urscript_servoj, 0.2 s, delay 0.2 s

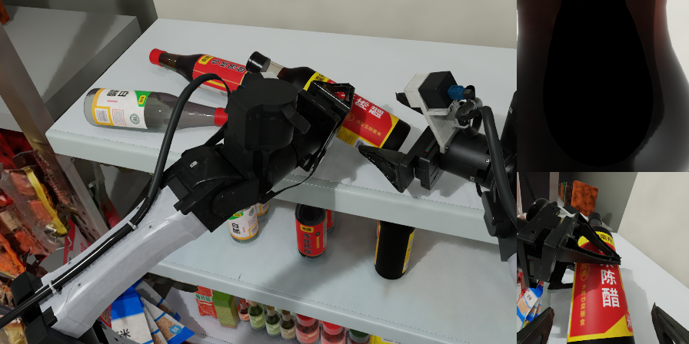R joints -1 53 73 -26 -53 -19, 244 -97 448, 60 80 -6, 78 -57 25, 91. L joints -50 71 88 -28 -19 -74, 287 -31 444, 84 -50 -18, -2 -37 93, 64. Camera -251 -21 867, 69 15 -71, 11 -99 -11
servoj([-0.0164, 0.9269, 1.2763, -0.4532, -0.9288, -0.3309]) # right
rq_move(2) # right
servoj([-0.8776, 1.2475, 1.5293, -0.4831, -0.3245, -1.2948]) # left
rq_move(77) # left

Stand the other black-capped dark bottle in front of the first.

servoj([-0.2505, 0.9116, 1.4011, -0.6420, -1.1991, -0.3695]) # right
rq_move(1) # right
servoj([-0.9454, 1.0737, 1.4666, -0.4040, -0.4367, -1.1769]) # left
rq_move(191) # left
